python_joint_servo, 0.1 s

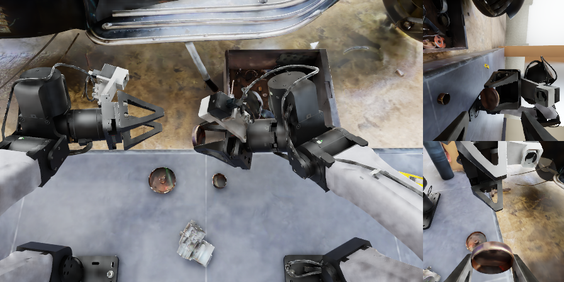R joints 27 73 39 -4 -46 -27, 235 -6 333, 15 89 -43, 98 -19 -6, 43. L joints -8 73 32 11 70 -59, 260 80 358, 17 -97 -18, -1 -18 98, 61. Camera 8 -16 884, 37 -1 -93, 0 -100 1
right.servo_j([0.470, 1.282, 0.680, -0.068, -0.811, -0.473])
right.gripper.move(0.043)
left.servo_j([-0.132, 1.278, 0.562, 0.200, 1.228, -1.028])
left.gripper.move(0.061)

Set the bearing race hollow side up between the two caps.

right.servo_j([0.577, 1.315, 0.766, -0.336, -0.565, -0.447])
right.gripper.move(0.031)
left.servo_j([-0.038, 1.273, 0.773, -0.531, 1.257, -0.470])
left.gripper.move(0.062)
